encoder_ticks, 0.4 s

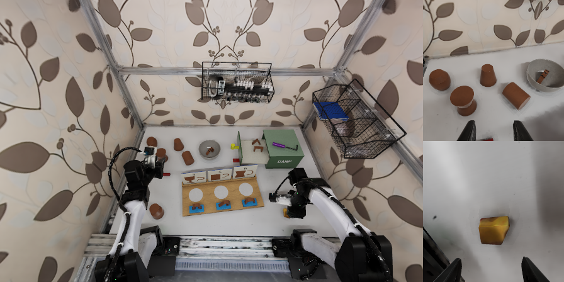R joints 2 64 39 -66 4 -70, 146 -305 71, -2 -5 -100, 96 -29 0, 58. L joints 14 52 29 1 25 9, 325 309 212, 92 -21 -34, -22 -98 0, 35. Camera -124 55 898, 63 1 -77, 1 -100 -1
2076,2774,2489,1296,2088,1247,58,2203,2635,2382,2059,2331,2150,35

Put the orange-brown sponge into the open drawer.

2073,2773,2463,1329,2077,1233,58,2203,2635,2382,2059,2331,2150,36
